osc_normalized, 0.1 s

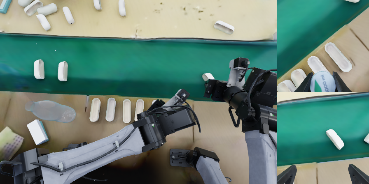R 288 -283 182, 60 -6 -80, -11 -99 -1, 91. L 197 -87 137, 46 -27 -85, -62 -78 -8, 35. Camera 103 16 702, 27 1 -96, 5 -100 0

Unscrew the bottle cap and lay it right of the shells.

[-0.035, -0.180, 0.016, 0.006, 0.030, -0.127, -1.00, -0.003, -0.153, -0.060, 0.002, 0.020, -0.127, 0.46]
